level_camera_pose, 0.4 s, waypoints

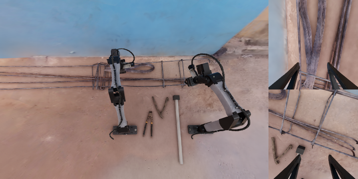R 427 895 304, -10 96 27, 93 0 36, 69. L -88 977 447, 29 93 22, 8 20 -98, 70. Camera 1076, 0 97 25, 100 0 0
R607724326490596527593500536069 L478744362529593522508520402070

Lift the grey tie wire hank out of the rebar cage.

R607724326490596527593500536070 L483761366529593522507521402071
